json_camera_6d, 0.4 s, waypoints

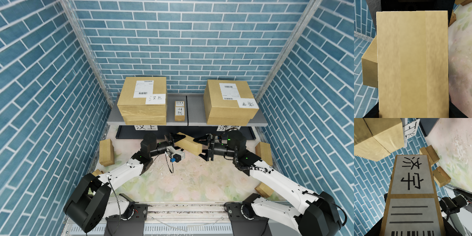R 92 136 700, -94 -7 33, 8 91 41, 62. L 34 123 736, 93 -19 31, 5 91 41, 62. Camera 881, 2 -64 -77
{"right": {"position": [0.092, 0.136, 0.700], "rotation": [0.324, -0.409, 0.853, 0.076, 0.910, 0.408], "gripper": 0.062}, "left": {"position": [0.034, 0.123, 0.736], "rotation": [0.363, 0.364, -0.858, 0.053, 0.911, 0.409], "gripper": 0.062}}

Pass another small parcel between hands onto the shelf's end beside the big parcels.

{"right": {"position": [0.092, 0.134, 0.697], "rotation": [0.320, -0.409, 0.854, 0.068, 0.910, 0.410], "gripper": 0.021}, "left": {"position": [0.034, 0.123, 0.736], "rotation": [0.363, 0.364, -0.858, 0.053, 0.911, 0.409], "gripper": 0.094}}
